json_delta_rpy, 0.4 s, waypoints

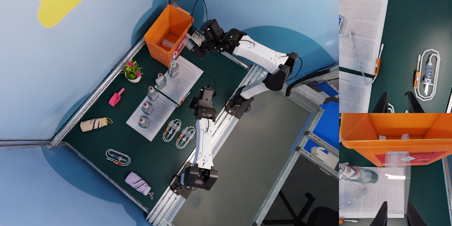R 399 -307 224, 60 -3 -80, 0 -100 3, 22. L 204 -91 149, 20 -36 -91, -97 -23 -12, 29. Camera 211 167 941, 11 -14 -98, -80 -60 0

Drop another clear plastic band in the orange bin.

{"right": {"position": {"x": 137.1, "y": -61.4, "z": 59.2}, "rotation": {"roll": 1.5, "pitch": -14.5, "yaw": 0.8}, "grip": 0.22}, "left": {"position": {"x": -76.1, "y": -33.8, "z": -91.5}, "rotation": {"roll": 26.3, "pitch": 11.2, "yaw": -3.9}, "grip": 0.30}}
